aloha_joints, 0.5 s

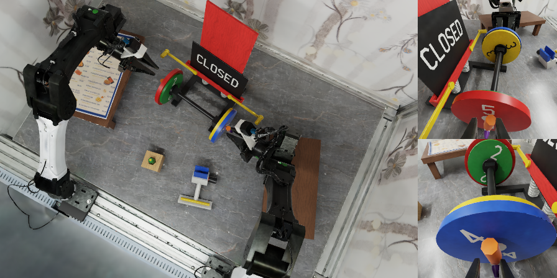R joints 8 116 67 -3 -63 -45, 400 -93 91, 13 92 -37, 98 -17 -9, 20. L joints 7 140 123 -88 71 105, 452 208 156, 1 -94 -34, -100 -2 2, 20. Camera 203 -118 1022, 16 9 -98, 46 -89 -1
[0.119, 2.450, 2.146, -1.535, 1.233, 1.836, 0.21, 0.148, 2.032, 1.162, -0.061, -1.104, -0.794, 0.21]

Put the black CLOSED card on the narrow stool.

[0.119, 2.450, 2.146, -1.535, 1.233, 1.836, 0.21, 0.083, 2.016, 1.337, 0.064, -1.263, -0.495, 0.22]
